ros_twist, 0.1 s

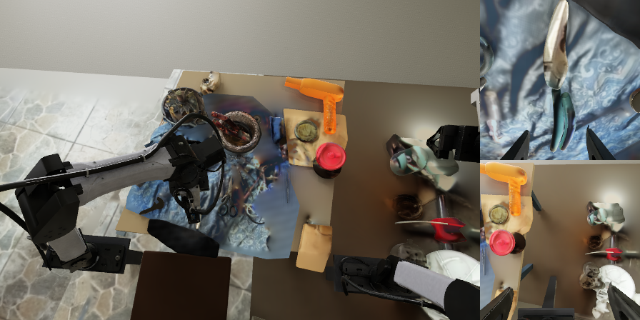R 274 -451 303, 44 -1 -90, -1 -100 0, 92. L 204 130 46, -3 5 -100, -27 96 5, 54. Camera -4 -24 858, 35 3 -94, 8 -100 0

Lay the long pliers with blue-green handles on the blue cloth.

right_twist: {linear: {x: 0.000, y: 0.000, z: 0.000}, angular: {x: 0.00, y: 0.00, z: 0.00}}
right_gripper: {position: 0.092}
left_twist: {linear: {x: 0.001, y: 0.034, z: -0.009}, angular: {x: 0.05, y: -0.01, z: 0.00}}
left_gripper: {position: 0.055}
